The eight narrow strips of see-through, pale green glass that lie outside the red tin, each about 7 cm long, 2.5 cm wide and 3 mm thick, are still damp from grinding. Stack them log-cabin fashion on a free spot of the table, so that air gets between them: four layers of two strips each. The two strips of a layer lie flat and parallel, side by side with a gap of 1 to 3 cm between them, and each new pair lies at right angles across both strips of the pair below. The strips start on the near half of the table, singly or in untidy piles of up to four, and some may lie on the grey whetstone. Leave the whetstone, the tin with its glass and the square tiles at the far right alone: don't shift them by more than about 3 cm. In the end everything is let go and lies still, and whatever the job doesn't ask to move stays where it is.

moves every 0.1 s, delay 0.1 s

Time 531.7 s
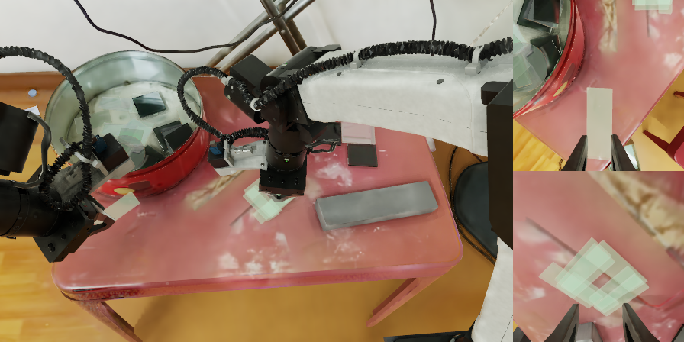C560 R515635321500600498502502600042 L453617300534589530568499426022

R495485489502469502500
R496486488502469502500
R497487488502470501500
R497487489502470501500
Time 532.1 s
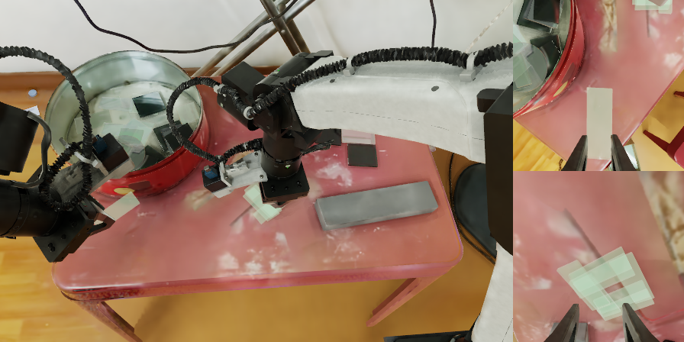C560 R514636318501600497474503596042 L453617300534589530568499426022

R498486492503476502500
R499487493503476502500
R499488493503475501500
R497487495504473502500
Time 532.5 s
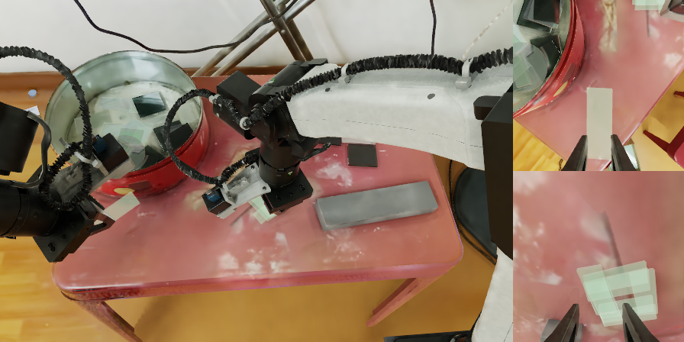C560 R514637315502600496452504588042 L453617300534589530568499426022

R497488496504472502500
R499487498504479502500
R498486501505486502500
R497485503505492503500
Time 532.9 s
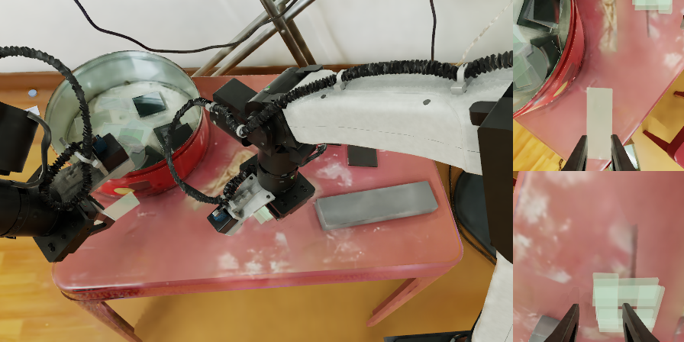C560 R513637313503600495437505577042 L453617300534589530568499426022

R497485503505495503500
R497485503505497503500
R498485503505497503500
R497487503504498502500
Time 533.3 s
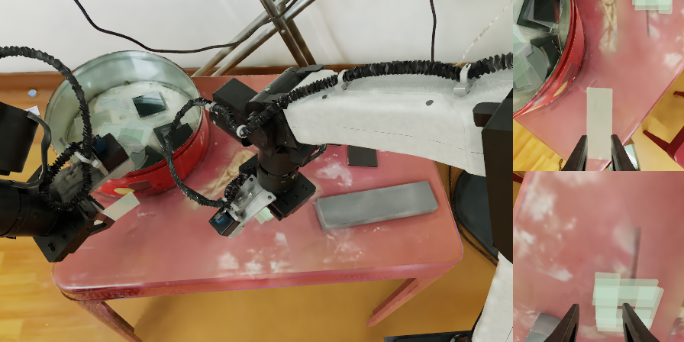C560 R513635313502600497433503574042 L453617300534589530568499426022

R498492502503499501500
R500498501
hold
hold
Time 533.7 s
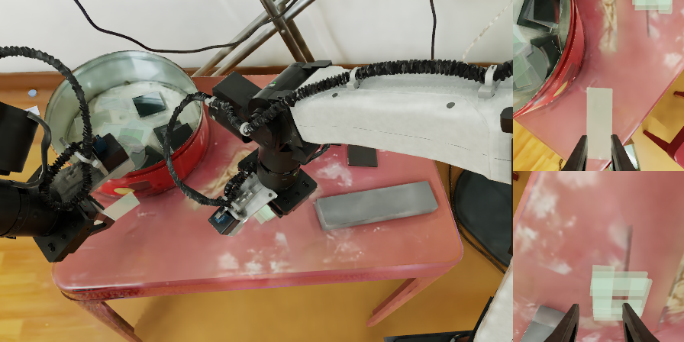C560 R513633314501600500432501574042 L453617300534589530568499426022

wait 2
R500505502
R500509502
R500511503
R500511503
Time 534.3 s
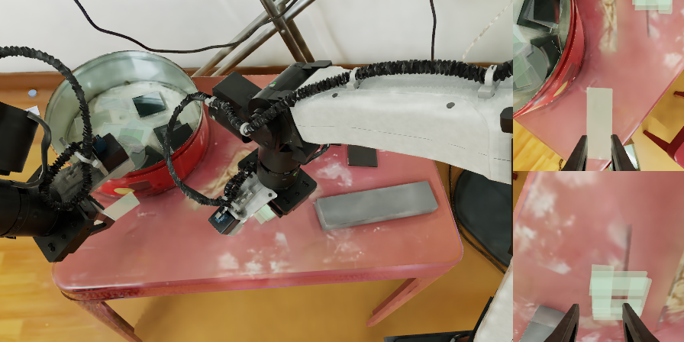C560 R513634314500600500432500574042 L453617300534589530568499426022

R500513503
R501515502
R502518501
R502520501
